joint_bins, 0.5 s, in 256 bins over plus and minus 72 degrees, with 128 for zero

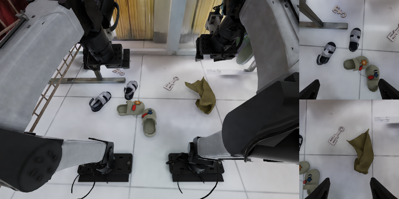R joints -8 77 90 -77 -3 -6, 291 -203 276, 45 -1 -89, -3 -100 -1, 64. L joints -12 71 83 -76 -7 -13, 264 135 262, 45 3 -89, 4 -100 -1, 95. Camera -113 -1 561, 61 1 -79, 0 -100 -1

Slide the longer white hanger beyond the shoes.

152 148 103 165 152 174 172 157 100 66 177 145 153 255
